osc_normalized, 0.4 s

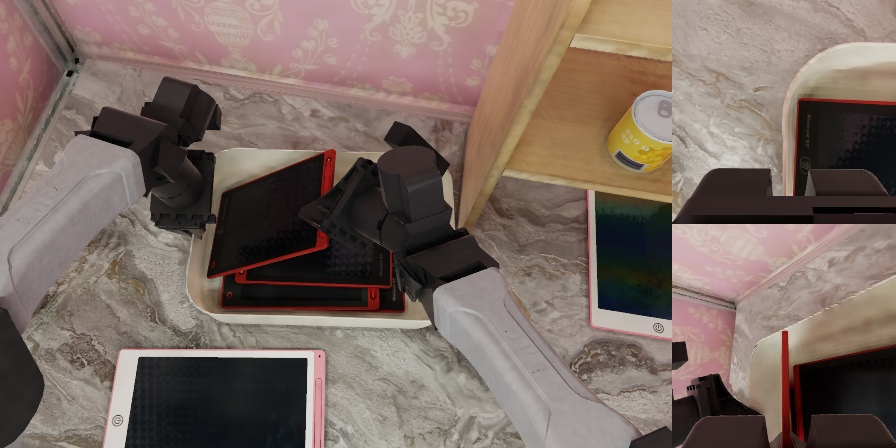R 468 88 127, 51 69 -51, 6 -62 -78, 4. L 440 242 65, 24 4 -97, 16 -99 0, 2. Camera 165 -6 775, 42 8 -91, 19 -98 1

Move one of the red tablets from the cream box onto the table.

[-0.236, -0.333, 0.317, 0.150, 0.017, -0.423, 1.00, 0.000, 0.000, 0.000, 0.000, 0.000, 0.000, 1.00]
